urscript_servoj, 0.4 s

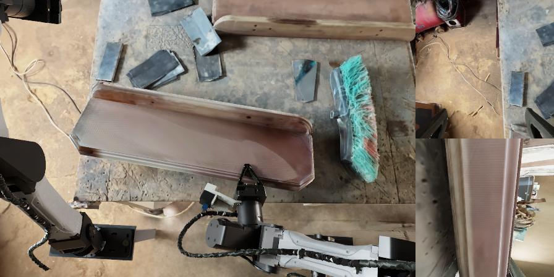R joints 82 76 19 -5 67 -27, 183 -101 73, 94 4 -35, 35 -3 93, 37. L joints 10 114 125 -64 -4 14, 493 381 269, 58 18 -79, 3 -98 -20, 88. Camera 52 -12 808, 28 1 -96, 5 -100 0
servoj([1.4246, 1.3311, 0.3287, -0.0922, 1.1607, -0.4626]) # right
rq_move(153) # right
servoj([0.1818, 1.9857, 2.1778, -1.1083, -0.0675, 0.2391]) # left
rq_move(13) # left

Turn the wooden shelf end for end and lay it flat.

rq_move(255) # right
servoj([0.1852, 2.0584, 2.1436, -1.2163, 0.1334, 0.2702]) # left
rq_move(12) # left
